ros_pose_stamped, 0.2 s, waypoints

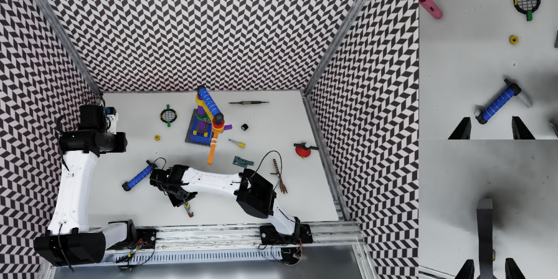R 142 96 45, 0 -1 -100, 48 -88 1, 32. L 295 318 246, 46 0 -89, 0 -100 0, 42. Camera -92 19 943, 49 -3 -87, -3 -100 2
right_pose: {position: {x: 0.1417, y: 0.0961, z: 0.0448}, orientation: {x: 0.969, y: 0.248, z: -0.002, w: 0.003}}
right_gripper: {position: 0.0325}
left_pose: {position: {x: 0.2949, y: 0.3185, z: 0.2464}, orientation: {x: -0.971, y: -0.001, z: -0.238, w: 0.001}}
left_gripper: {position: 0.0423}

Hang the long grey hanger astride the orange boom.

right_pose: {position: {x: 0.1418, y: 0.0962, z: 0.0448}, orientation: {x: 0.969, y: 0.248, z: -0.002, w: 0.003}}
right_gripper: {position: 0.0276}
left_pose: {position: {x: 0.2948, y: 0.3185, z: 0.2463}, orientation: {x: -0.971, y: -0.001, z: -0.238, w: 0.001}}
left_gripper: {position: 0.0426}
